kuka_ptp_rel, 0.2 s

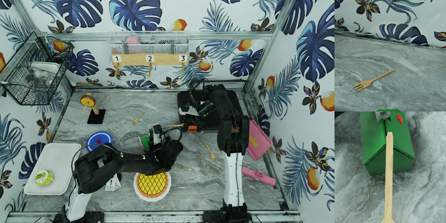R joints 5 136 123 -87 -46 -103, 421 -149 118, -19 72 -66, 97 23 -3, 20. L joints -54 121 68 23 -78 -28, 366 4 133, 93 34 -11, 34 -94 -1, 31. Camera -127 -58 898, 63 0 -78, -1 -100 0

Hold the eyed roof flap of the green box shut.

R: PTP_REL {A1 0.25, A2 0.13, A3 0.52, A4 -0.64, A5 1.39, A6 -0.47}
R: GRIP(8.6)
L: PTP_REL {A1 -0.09, A2 -0.03, A3 0.21, A4 -1.90, A5 -0.82, A6 -1.68}
L: GRIP(24.2)
